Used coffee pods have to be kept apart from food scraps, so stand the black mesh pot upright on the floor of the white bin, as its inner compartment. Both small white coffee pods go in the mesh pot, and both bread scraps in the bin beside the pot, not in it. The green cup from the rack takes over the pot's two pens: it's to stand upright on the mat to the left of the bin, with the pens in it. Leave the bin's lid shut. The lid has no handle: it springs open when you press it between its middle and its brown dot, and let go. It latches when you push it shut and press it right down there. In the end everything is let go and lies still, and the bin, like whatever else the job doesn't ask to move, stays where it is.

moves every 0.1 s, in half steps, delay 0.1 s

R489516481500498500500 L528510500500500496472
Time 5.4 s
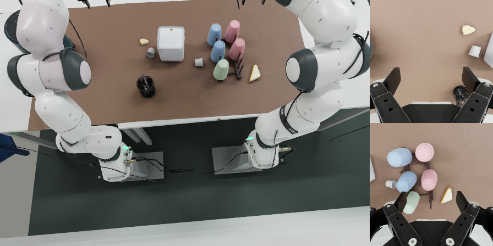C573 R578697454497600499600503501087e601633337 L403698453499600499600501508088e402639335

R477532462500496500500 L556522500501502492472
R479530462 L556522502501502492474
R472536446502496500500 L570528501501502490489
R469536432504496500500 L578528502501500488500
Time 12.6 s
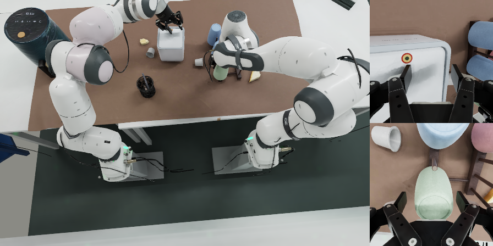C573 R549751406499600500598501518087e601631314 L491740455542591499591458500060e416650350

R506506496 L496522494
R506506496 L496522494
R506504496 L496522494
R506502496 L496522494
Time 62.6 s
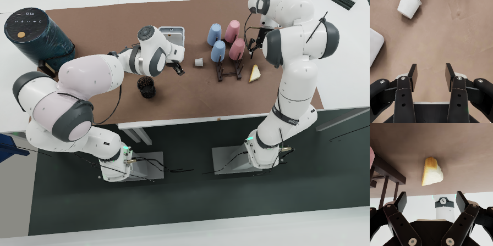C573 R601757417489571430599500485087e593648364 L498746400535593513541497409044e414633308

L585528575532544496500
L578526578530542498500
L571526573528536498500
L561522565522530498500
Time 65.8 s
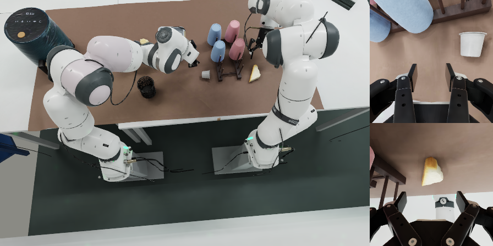C573 R601757417489571430599500485087e593648364 L518753421542587527502529404044e422641333

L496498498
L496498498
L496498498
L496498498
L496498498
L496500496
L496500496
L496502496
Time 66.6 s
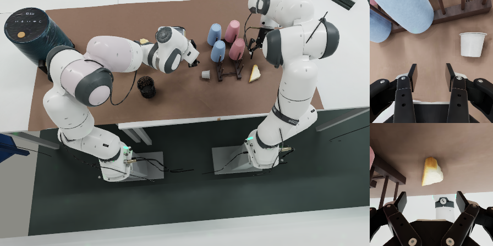C573 R601757417489571430599500485087e593648364 L518753421542587527502529404044e422641333

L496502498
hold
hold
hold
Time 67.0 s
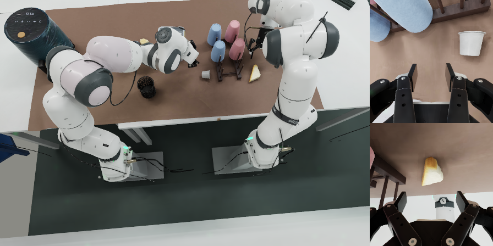C573 R601757417489571430599500485087e593648364 L518753420542587527502529404044e422641332

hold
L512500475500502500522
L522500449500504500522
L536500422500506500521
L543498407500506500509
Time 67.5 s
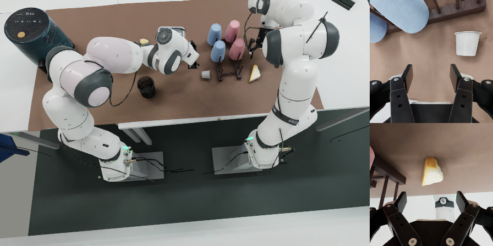C573 R601757417489571430599500485087e593648364 L519754416542587526499529404066e422640331

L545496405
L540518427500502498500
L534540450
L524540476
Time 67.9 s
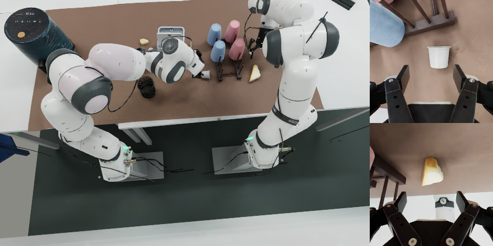C573 R601757417489571430599500485087e593648364 L525755403542587524495529404066e424639327

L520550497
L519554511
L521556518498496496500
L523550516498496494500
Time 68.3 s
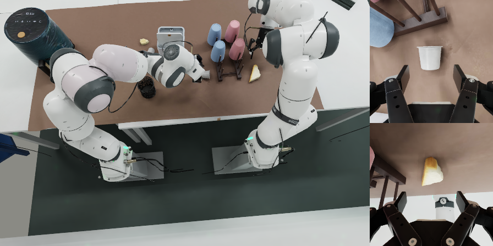C573 R601757417489571430599500485087e593648364 L524761402541588525494529405066e425641329

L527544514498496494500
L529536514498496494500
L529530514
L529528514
